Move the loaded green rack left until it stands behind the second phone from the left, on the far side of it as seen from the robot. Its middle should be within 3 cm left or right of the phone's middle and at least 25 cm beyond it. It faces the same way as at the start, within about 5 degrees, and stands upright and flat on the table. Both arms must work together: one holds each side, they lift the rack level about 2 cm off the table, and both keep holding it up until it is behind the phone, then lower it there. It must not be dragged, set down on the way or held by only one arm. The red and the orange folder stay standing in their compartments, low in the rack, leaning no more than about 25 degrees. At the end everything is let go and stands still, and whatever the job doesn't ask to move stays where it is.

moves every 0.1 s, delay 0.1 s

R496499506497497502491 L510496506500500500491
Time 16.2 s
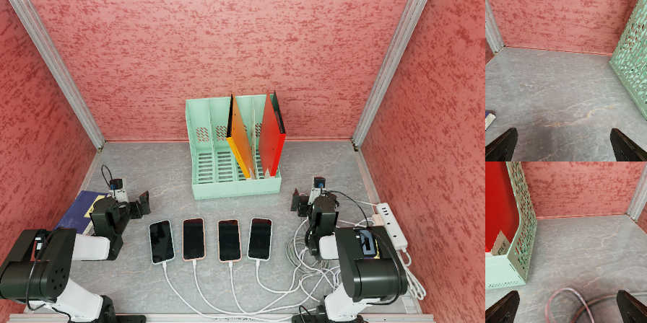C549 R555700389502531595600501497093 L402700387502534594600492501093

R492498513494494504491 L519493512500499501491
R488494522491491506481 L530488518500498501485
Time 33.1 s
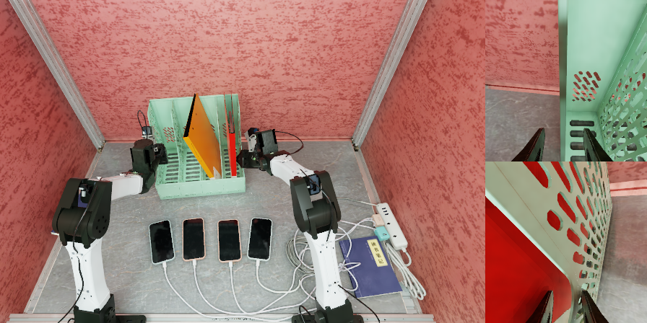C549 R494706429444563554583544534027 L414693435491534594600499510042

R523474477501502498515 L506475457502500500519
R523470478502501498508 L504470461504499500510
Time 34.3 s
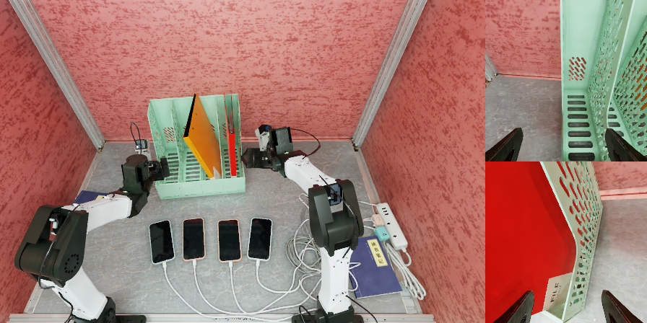C549 R503691418445562556583543535064 L417683412492534594600500508083

R514499487497501498500 L499495488
R512500489498501498500 L499496490
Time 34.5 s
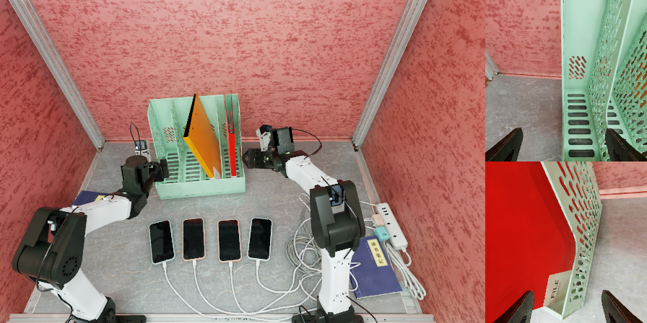C549 R504690417445562555583544534064 L417683411492534594600500508083

R510502490498501498500 L498497493
R509503492498500498500 L498498495
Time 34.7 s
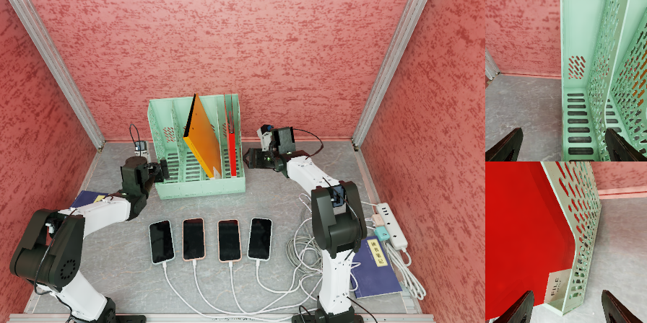C549 R505690417445562555583544534064 L417682410492534594600500508083

R509504493498500498500 L498499496
R508503493498500498500 L498498496
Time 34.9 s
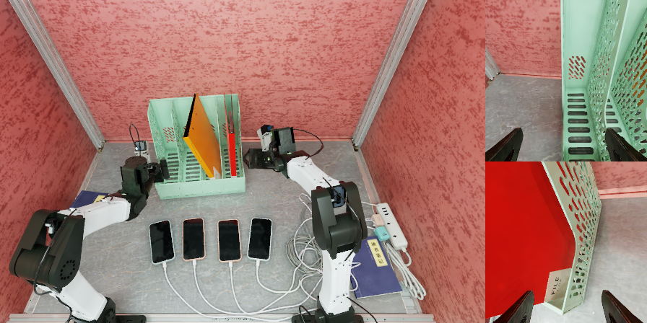C549 R505690416444562555583544535064 L417682410492534594600500509083

R509504493498501498500 L498498496
R507503494498501498500 L498498496
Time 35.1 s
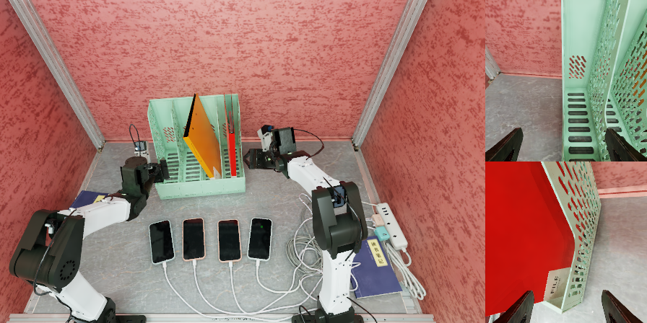C549 R506690416445563555583543534064 L417682409492534594600500509083

R505502496 L499498498
R502500499
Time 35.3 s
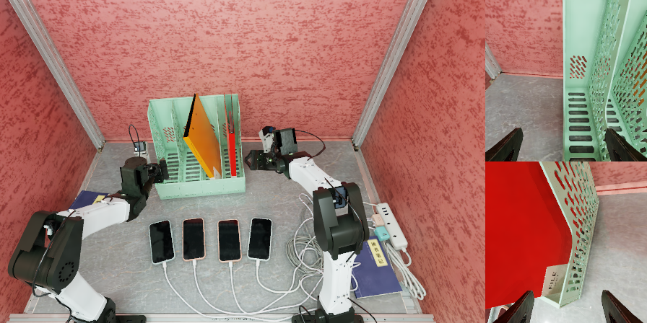C549 R506691415445563554584543534064 L417682409491534594600500510083

hold
hold
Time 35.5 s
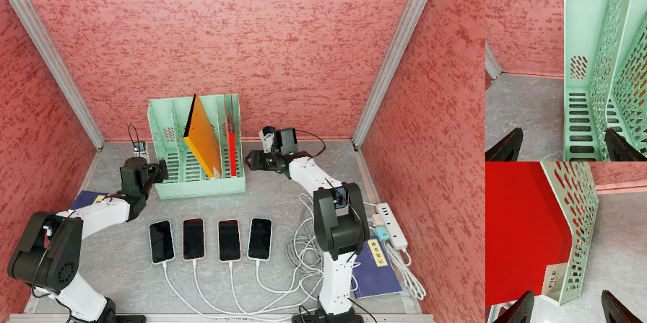C549 R506691415445564554584543534064 L417682409491533594600500510083

hold
hold
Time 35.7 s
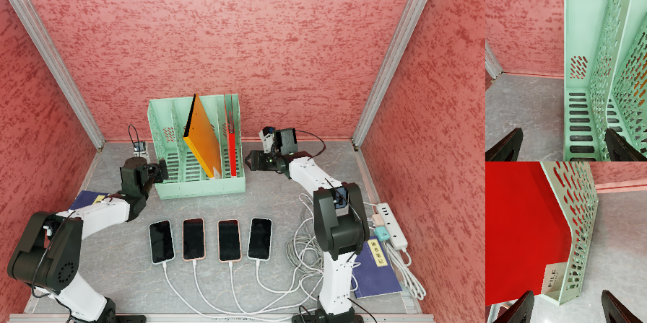C549 R506691414445564554584543534064 L417682409491533594600500510083

hold
hold
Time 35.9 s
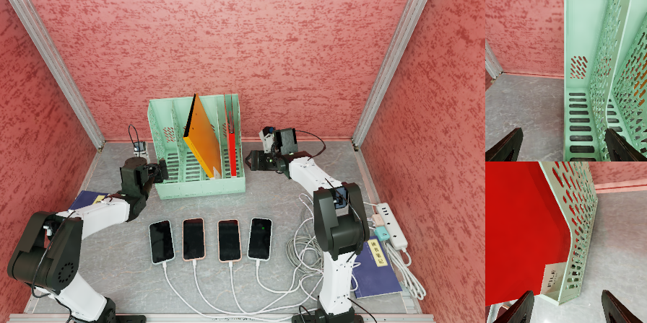C549 R507691415446564554584543533064 L417682409491533594599500510083

hold
hold
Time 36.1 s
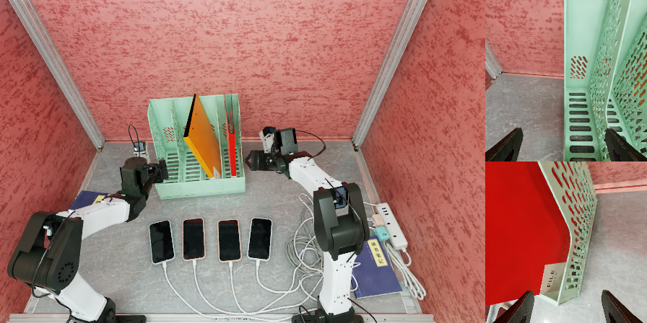C549 R507691415446564554584543533064 L417682409491533594599500510083

hold
hold
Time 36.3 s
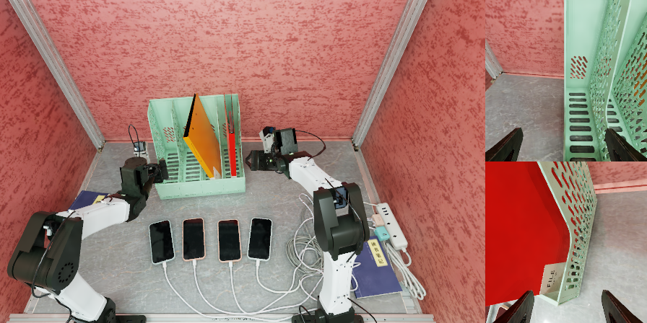C549 R507691415446564554584543533064 L417682409491533594600500510083

hold
hold
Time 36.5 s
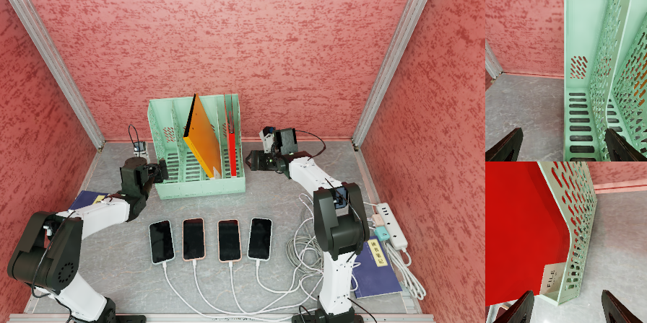C549 R507691415446564554584543533064 L417682409491533594600500510083

hold
hold
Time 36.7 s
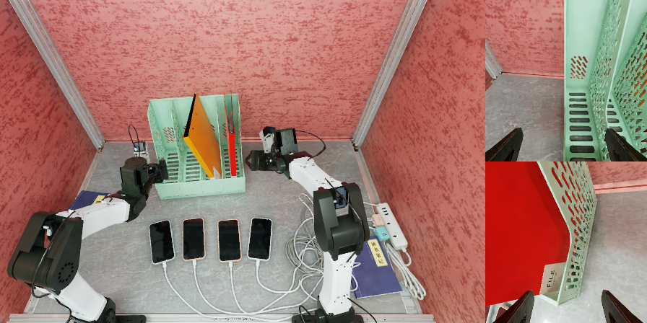C549 R507691415446564554584543533064 L417682409491533594600500510083

hold
hold
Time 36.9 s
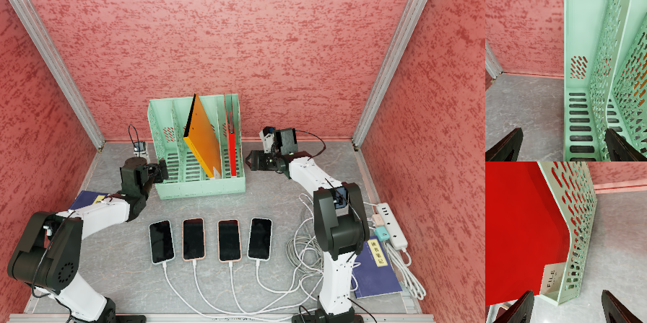C549 R507691415446564554584543533064 L417682409491533594599500510083

hold
hold
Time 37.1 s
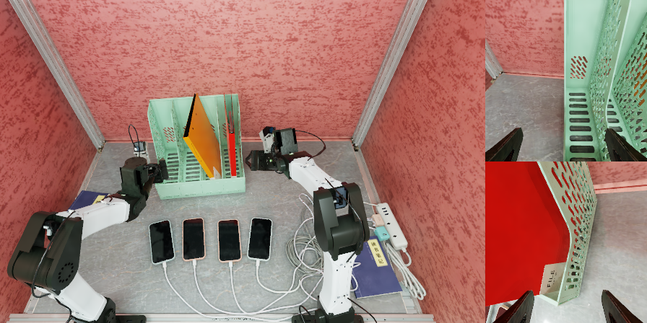C549 R507691415446564554584543533064 L417682409491533594599500510083

done
